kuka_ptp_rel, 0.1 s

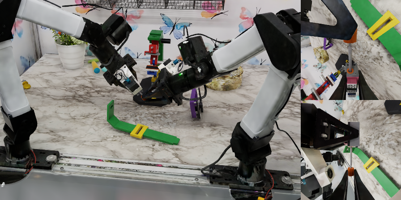R joints 38 73 31 2 -38 44, 182 -19 127, 7 87 -50, 28 -49 -82, 13. L joints -43 85 57 -28 10 104, 253 30 118, 28 -50 -82, -41 72 -57, 22. Camera -722 -154 617, 87 12 -48, 14 -99 0

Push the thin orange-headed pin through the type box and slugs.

R: PTP_REL {A1 -0.01, A2 0.36, A3 0.18, A4 0.16, A5 -0.01, A6 -0.07}
R: GRIP(0.0)
L: GRIP(11.2)
